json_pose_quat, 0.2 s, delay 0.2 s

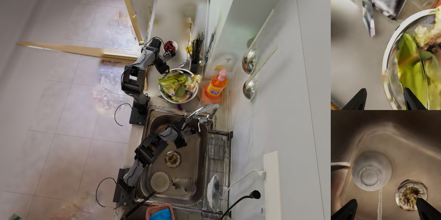R 267 101 137, 29 6 -96, 41 -91 6, 89. L 112 502 318, 45 16 -88, 57 -81 15, 56. Camera 203 -189 1428, -5 35 -94, 99 14 0
{"right": {"position": [0.267, 0.101, 0.137], "rotation": [0.001, 0.966, 0.210, 0.149], "gripper": 0.089}, "left": {"position": [0.112, 0.502, 0.318], "rotation": [0.005, -0.917, -0.310, -0.249], "gripper": 0.056}}

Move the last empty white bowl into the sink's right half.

{"right": {"position": [0.265, 0.132, 0.105], "rotation": [-0.026, 0.959, 0.252, 0.127]}, "left": {"rotation": [0.005, -0.917, -0.311, -0.250], "gripper": 0.057}}
